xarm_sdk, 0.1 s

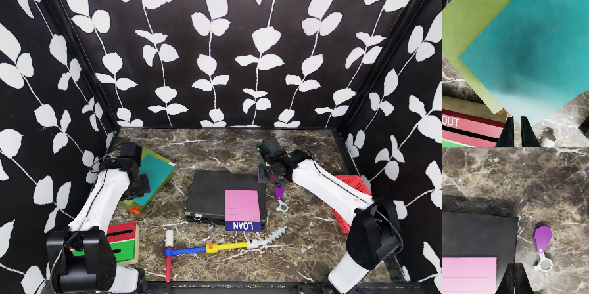R 359 -133 152, 43 0 -90, -1 -100 -1, 0. L 293 345 140, 21 18 -96, 36 -93 -9, 9. Camera -114 51 893, 64 -1 -77, 0 -100 1
right.set_servo_cartesian([359.3, -132.5, 152.4, -179.6, -25.5, -1.0])
right.set_gripper_position(0)
left.set_servo_cartesian([293.0, 345.0, 140.3, -174.5, -15.1, 19.6])
left.set_gripper_position(85)

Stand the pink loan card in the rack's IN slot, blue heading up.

right.set_servo_cartesian([359.5, -132.7, 152.5, -179.7, -25.6, -1.0])
left.set_servo_cartesian([293.0, 333.8, 153.6, -168.8, -26.1, 6.1])
left.set_gripper_position(96)
